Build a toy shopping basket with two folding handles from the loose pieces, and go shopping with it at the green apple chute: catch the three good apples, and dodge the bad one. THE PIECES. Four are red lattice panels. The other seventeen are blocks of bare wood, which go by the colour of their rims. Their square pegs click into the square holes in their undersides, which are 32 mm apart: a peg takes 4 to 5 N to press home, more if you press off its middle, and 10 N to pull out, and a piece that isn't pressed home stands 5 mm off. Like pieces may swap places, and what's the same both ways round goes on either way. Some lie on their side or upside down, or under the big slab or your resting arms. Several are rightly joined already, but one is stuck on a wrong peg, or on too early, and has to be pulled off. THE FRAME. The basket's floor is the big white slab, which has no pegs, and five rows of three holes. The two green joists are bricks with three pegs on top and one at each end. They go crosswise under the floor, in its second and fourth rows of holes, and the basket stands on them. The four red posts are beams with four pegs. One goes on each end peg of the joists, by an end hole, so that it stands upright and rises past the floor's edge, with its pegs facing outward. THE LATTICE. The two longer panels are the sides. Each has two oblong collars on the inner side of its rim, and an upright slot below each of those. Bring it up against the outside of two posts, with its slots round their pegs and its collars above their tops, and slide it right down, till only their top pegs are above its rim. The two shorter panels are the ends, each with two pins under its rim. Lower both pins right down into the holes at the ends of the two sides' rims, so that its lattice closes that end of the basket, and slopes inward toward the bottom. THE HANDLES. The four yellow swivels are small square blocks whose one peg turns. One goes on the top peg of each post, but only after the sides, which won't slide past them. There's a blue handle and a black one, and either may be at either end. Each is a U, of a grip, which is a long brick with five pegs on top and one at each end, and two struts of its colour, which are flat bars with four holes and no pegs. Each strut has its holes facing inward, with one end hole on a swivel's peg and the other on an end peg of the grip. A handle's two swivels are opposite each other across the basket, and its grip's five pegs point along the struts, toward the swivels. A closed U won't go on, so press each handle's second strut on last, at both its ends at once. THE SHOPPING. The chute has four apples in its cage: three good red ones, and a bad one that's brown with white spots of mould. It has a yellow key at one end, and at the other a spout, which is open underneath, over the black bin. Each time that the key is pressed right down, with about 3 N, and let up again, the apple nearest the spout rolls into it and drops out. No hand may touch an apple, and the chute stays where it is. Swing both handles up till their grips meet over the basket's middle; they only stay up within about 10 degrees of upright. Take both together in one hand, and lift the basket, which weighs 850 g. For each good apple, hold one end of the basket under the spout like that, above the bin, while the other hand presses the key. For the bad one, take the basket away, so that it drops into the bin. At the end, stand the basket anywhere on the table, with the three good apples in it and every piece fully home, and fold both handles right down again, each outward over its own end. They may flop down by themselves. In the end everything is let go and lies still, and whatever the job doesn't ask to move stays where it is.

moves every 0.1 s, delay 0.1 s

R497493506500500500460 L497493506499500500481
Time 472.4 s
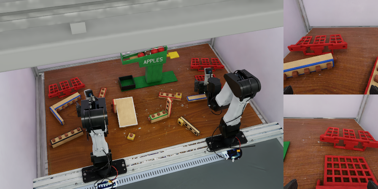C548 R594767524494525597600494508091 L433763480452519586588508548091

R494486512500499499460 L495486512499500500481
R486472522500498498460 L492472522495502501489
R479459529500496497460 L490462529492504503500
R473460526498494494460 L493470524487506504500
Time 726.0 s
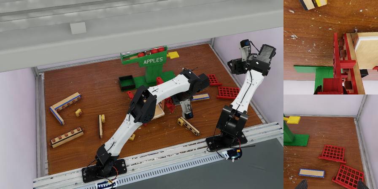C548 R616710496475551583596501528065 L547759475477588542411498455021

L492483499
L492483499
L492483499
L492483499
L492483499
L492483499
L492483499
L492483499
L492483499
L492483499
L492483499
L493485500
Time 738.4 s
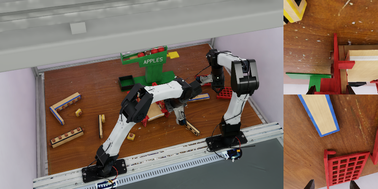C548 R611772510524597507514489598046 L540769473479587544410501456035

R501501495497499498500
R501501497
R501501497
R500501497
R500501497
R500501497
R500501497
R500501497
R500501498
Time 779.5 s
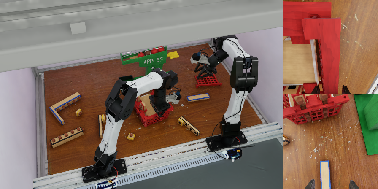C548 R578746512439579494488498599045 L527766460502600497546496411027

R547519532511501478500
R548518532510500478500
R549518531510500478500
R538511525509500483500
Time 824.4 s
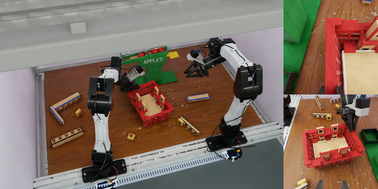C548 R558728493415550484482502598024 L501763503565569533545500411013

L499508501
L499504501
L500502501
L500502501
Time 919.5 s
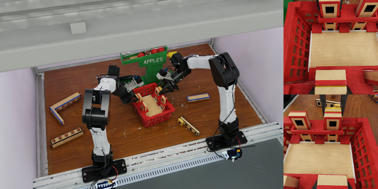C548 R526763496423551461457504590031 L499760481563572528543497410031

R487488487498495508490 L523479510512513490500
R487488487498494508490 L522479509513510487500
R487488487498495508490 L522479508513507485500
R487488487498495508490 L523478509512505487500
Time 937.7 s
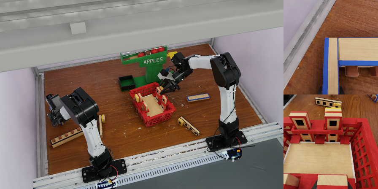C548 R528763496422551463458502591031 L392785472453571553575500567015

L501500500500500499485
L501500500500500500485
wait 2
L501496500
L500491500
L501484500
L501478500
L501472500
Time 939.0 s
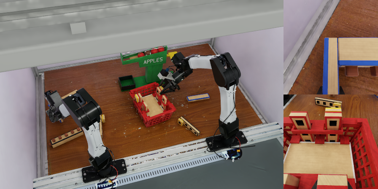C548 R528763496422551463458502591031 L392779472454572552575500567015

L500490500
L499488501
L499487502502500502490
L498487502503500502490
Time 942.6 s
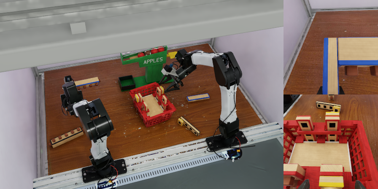C548 R533757499421549463459503591060 L414756485461548578591510540015

R516483523514502496500 L535454513517514513490
R512471529519504498512 L543451512519516515490
R511460534523506499512 L546448511520517515490
R510459532522507498506 L541450508520515514490
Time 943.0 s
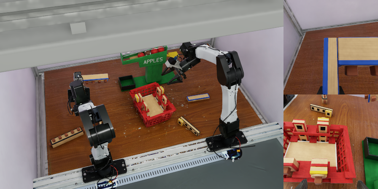C548 R535746506418549470461491592068 L425747489468535588595516528015

R509464528518507497500 L536453505519513513490
R508472525514508496500 L532458503517512512490
R506469524510510496500 L537456501518513512490
R505460524508511498500 L543452500520514513490
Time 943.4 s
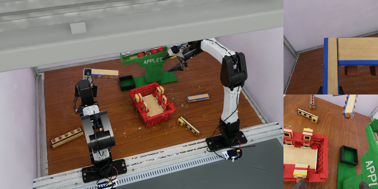C548 R535729512414547481465472589071 L435737491478520595596523518015

R499450519503511500500 L549448497522515513490
R495446514498511502500 L550446496524516513490
R488456505488510502500 L549445494525515513490
R482468500480508501500 L549445493525514512490
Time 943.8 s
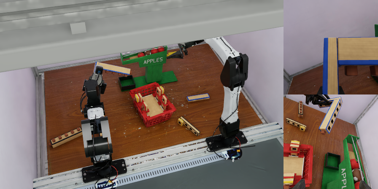C548 R533708516410541489473464589071 L450727492492503600595531506015

R478487498475506499500 L547448492524513510490
R476501500474504497500 L543450492523511509490
R481512504477505495500 L532456492520508507490
R480514505477505494500 L528461496518507505490
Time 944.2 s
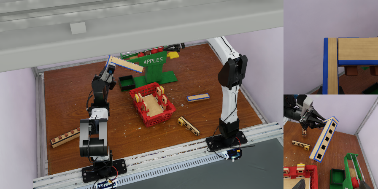C548 R526696511407533482474480595071 L465716492508485599592540499015

R477512502476504494500 L526464501516506504490
R472511500475504494500 L525466504514505503490
R469514499475504494500 L522465503514504502490
R469516501477505493500 L512469499512501501490
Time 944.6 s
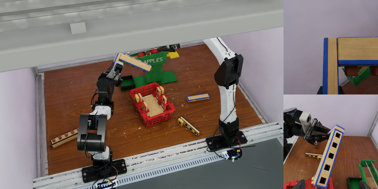C548 R520695506408528472472504596071 L474711494517477596590544495015

R471518505480506494500 L503475497510499500490
R475521509484507493500 L498479495508498499490
R478522512487508493500 L497481496507498499490
R481517512492508495500 L498483496506499498490
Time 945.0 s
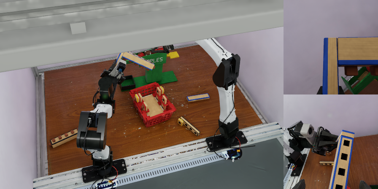C548 R513695501409524465472526592071 L477709494519474595589546495015

R483517513495508496500 L498483496506499498490
R485516512497508496500 L498483496506499498490
R489511513500508497500 L498483496506499498490
R490508512502508498500 L498483496506499498490
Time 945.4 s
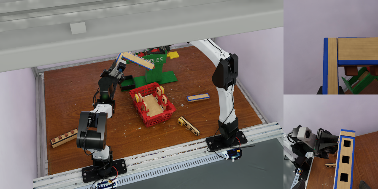C548 R509698500410523463473537589071 L477708494519474595589546495015

R490507511502509498500 L498484496506499498490
R489508510502509498500 L499488497504499499490
R490506510503509498500 L499493497
R492505513505509499500 L500496498
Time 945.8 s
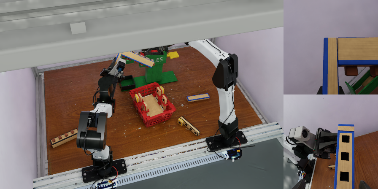C548 R507698499410522462474542587071 L476705494518469594589545498015

R494506516506510499500 L500497498
R495508517507509498500 L500497498
R495508517507509498500 L500497498
R496508516507509498500 L500497498
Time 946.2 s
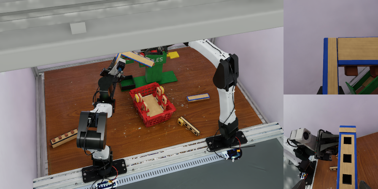C548 R506697498410521462474543586071 L476705494517469594589545498015

R495508516507509498500 L500497498
R495508517507509498500 L500497498
R495508517507509498500 L500497498
R496508516507509498500 L500498498
R496508516507509498500
R495508516507509498500
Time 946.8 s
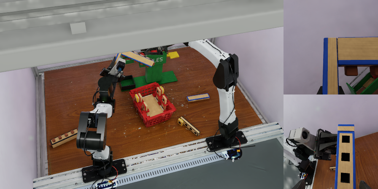C548 R506697498410521462474543586071 L476704493517468593589545499015

R496508516507509498500
R496508517507509498500
R496508516507509498500
R496508516507509498500
R496508516507509498500
R496508516507509498500
R496508516507509498500
R496507515507508498500
R497506513505507498500
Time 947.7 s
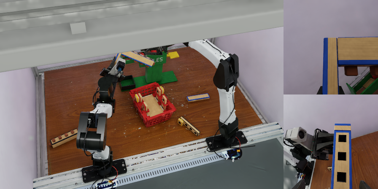C548 R506698500409522465476541588071 L476704493517468593589545499015

R497505510504505499500
R498504508503504499500
R499504507502504499500
R499503506502504498500
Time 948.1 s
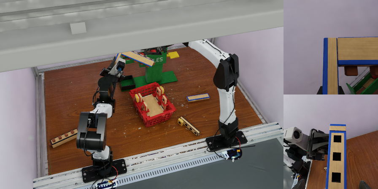C548 R505699501408522467478539589071 L476704493517468593589545499015

R499504506502504498500
R499503506502504498500
R499503506502503498500
R499503505502503499500
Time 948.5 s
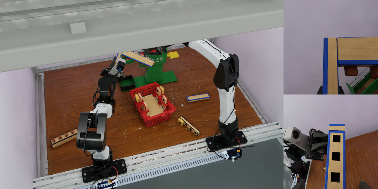C548 R505699501408523468479539590071 L476704493517468593589545499015

R495503504501503498500
R491503504500504497500
R485504502500504497500
R479505501501504497500
R476506502502504498500
R475509505502504498500
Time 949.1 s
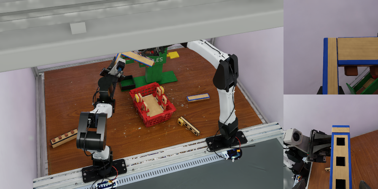C548 R502698498408524467479540589071 L476704493517468593589545499015

R479511510501505498500
R480514513501505498500
R481514512500504498500
R482514511501504498500
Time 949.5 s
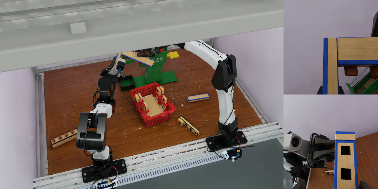C548 R498698496408524468479539589071 L476704493517468593589545499015

R485512511501504498500
R486511511501504498500
R485511511501504499500
R485511512501504499500
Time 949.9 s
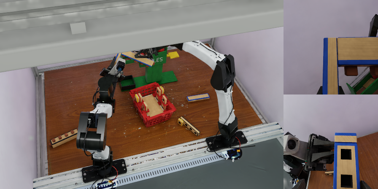C548 R495699496409524468479540589071 L476704493517468593589545499015

R485512511501504498500
R486514512501504498500
R487513512501504498500
R489511512501504498500
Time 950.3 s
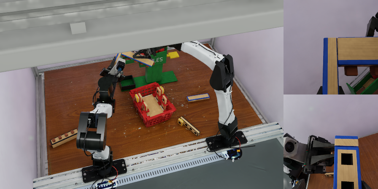C548 R493700495408524468479540589071 L476704493517468593589545499015

R491511513501504498500
R491511513501504498500
R491511513501504498500
R491511513501504498500
R492511513501504498500
R492511512501504498500
R492511512501504498500
R492511512501503498500
R492511512501503498500
R492511512501503498500
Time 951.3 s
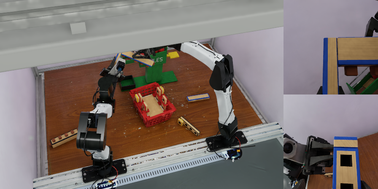C548 R493700495408524468479540589071 L476704493517468593589545499015

R492511512501503498500
R492512511501503498500
R494512510500503498500
R495509508501503498500
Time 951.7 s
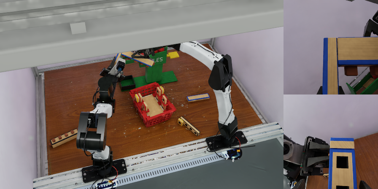C548 R492700496408524469480540590071 L476704493517468593589545499015

R495508507501503498500
R496508507501503498500
R496508507
R496508507
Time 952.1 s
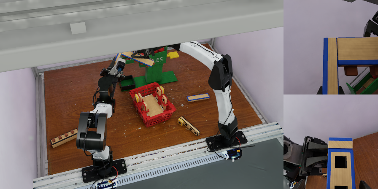C548 R492701497408525469481539590071 L476704493517468593589545499015

R496508506
R496508506
R496508506
R496508506
R496508506
R496507506
R497506504
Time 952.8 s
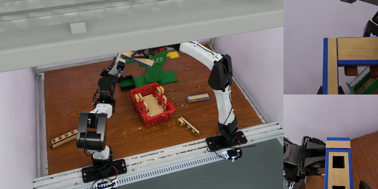C548 R491701497408525471482539590071 L476704493517469593589545499015

R498503502
hold
hold
hold
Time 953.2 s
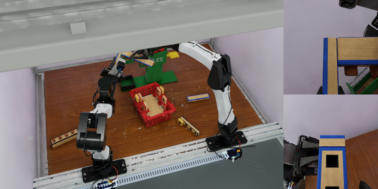C548 R491703498408526471483540590071 L476704493517469593589545499015

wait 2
R500499501500500501460
R500499501500500501460
R500499500500500501460
R500499500500500501468
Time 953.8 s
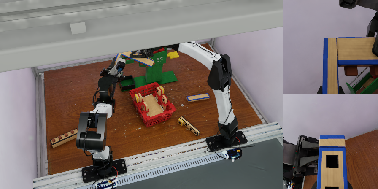C548 R491703498408526471483540590032 L476704493517469593589545499015

R500499500500500501469
R500499500500500501469
R500499500500500501469
hold
hold
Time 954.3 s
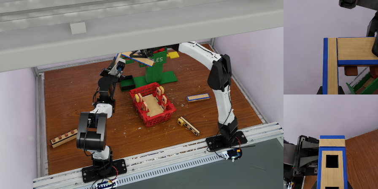C548 R491703498408526471483540590031 L476704493517469593589545499015

hold
hold
hold
hold
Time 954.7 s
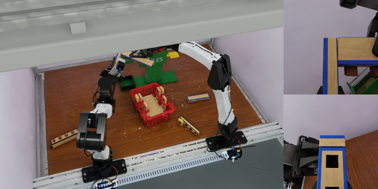C548 R490703498408526471483540590031 L476704493516469594589545499015

hold
R501498500
R501498500
R501498500
R501499500
R501499500
R501499500
R501498500
R501499500
R501499500
R501499500
R501498500
R501499500
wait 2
R501498500
R501498500
hold
R501498500
L501499500500500500520
L501500500500500500520
L501500500500500500517
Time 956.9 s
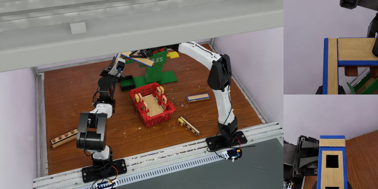C548 R490703498408526471483540590031 L476704493517468593590545499025

R501498499 L500502501
R501498499 L499503502
R501498499 L499504502
R501498499 L499504502
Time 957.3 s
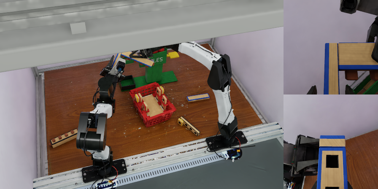C548 R490703498408526471483540590031 L476703493517467593589545499034

R501498499 L499504502
R501498499 L498506497
R501498499 L497508492
R501498499 L496511487
R501498499 L495513486
R501498500 L495513488497499500500
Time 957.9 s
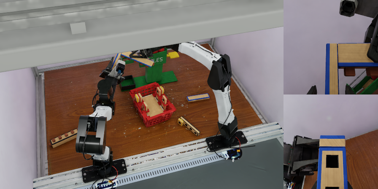C548 R490703498408526471483540590031 L476703489518466592589545500034

R500498499 L495513494497499499500
R500498499 L495513497496499499500
L495514498496499499500
R501498500 L494513496496498500500
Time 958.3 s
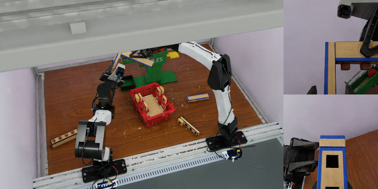C548 R490703498408526471483540590031 L476704485519465592589545499034

R501498500 L493512495496498500500
R501498500 L493513495496498500500
R501498499 L493514498495498500500
R500498499 L494516502494498499500
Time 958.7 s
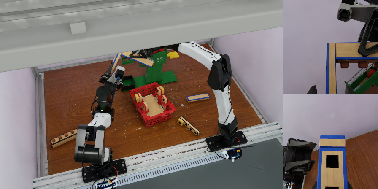C548 R490703498408526471483540590031 L476704482519463591589545499034

R500498499 L494515504494497499500
R501498500 L494515506494497499500
R501498500 L494515506494497500500
L494514506494498500500
R500498499 L495515506494498500500
R500498499 L494514506494497500500
R500498499 L494514506494497499500
L494514506494497499500
L494514506494498500500
L495515506494498500500
L495514506494498500500
L494514506494497499500
L494514506494497499500
L494514506494497499500
L495514506494498500500
L495514505494498500500
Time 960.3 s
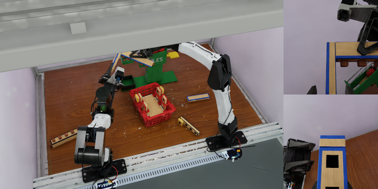C548 R490703498408526471483540590031 L476704481519463591589545499034

L495513505494498500500
L495512505495498500500
L495511504495498499500
L495511504496498499500
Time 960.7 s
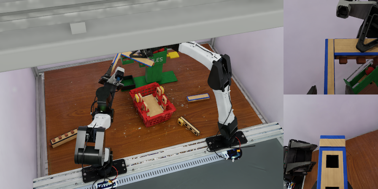C548 R491703498408526471483540590031 L476705482519465592589545498034

L495510504496498500500
L495510504496498500500
L495509504496498500500
L495509504496498500500
R505499502503500500490 L494511501496498503537
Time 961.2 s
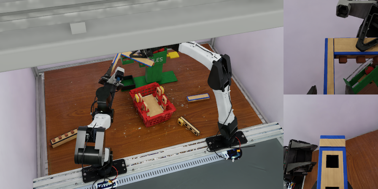C548 R491703498408526471483540590031 L476705482519465592589545498034

R509499503506500501490 L492512499496498505537
R512499502512500501490 L492515497495500511519
R515500501517501502490 L493518497493501515500
R514506501522501502490 L496523499491503520500
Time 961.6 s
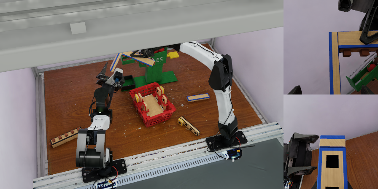C548 R492701497407526473482534593031 L473705480520466592587549499070

R512511501524502501490 L500528501489506523500
R507513503527502501490 L502533505487508524500
R503514503528501501490 L503532507487510524500
R500514502530501501490 L504527508488512524500
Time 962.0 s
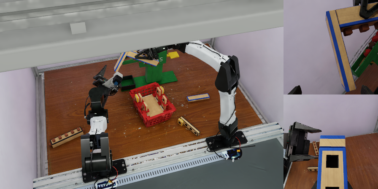C548 R497702497407531481484513598031 L472711479530477593575565492070

R499513499530500501490 L504524508489514523500
R498513497531500501490 L504524508490516522500
R497511497531500501490 L503526507490517521500
R497510499531500501490 L502524507491520519500
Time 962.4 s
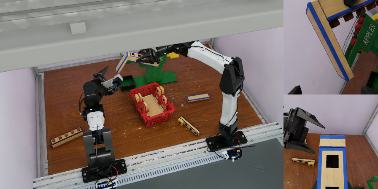C548 R498706495407535490484487598031 L471717481544493589557579478070

R497510499531500501490 L502521506492522517500
R497510500531500500490 L501518506494523514500
R498510499531501500490 L501515505495524511500
R498509499531501499490 L501513506497522507500
